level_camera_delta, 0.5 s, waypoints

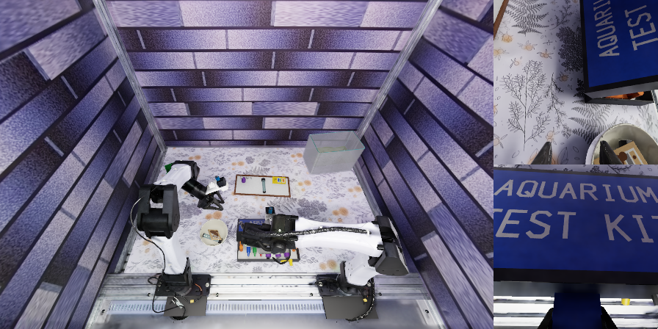R 89 736 249, 2 96 29, 100 -3 4, 32. L -109 761 418, 74 64 -21, -2 -29 -96, 39. Camera 886, 0 76 65, 100 0 0

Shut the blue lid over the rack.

R497545468518505503497 L500500500500500500501
